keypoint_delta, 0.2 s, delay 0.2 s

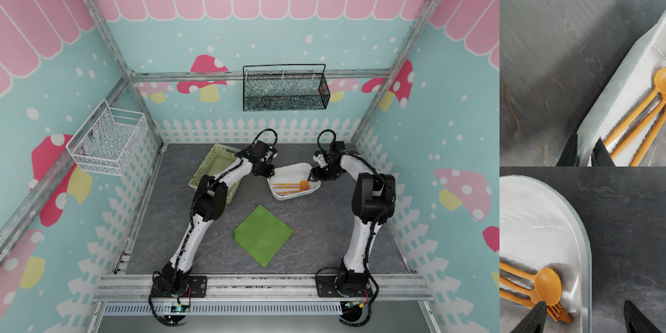R 326 839 581, -30 93 23, 94 24 26, 70. L 110 838 612, 54 80 26, 75 -32 -58, 13. Camera 884, 0 79 62, 100 0 0

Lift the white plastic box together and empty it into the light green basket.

R500500501538509510463490490 L499502500490506507510498492
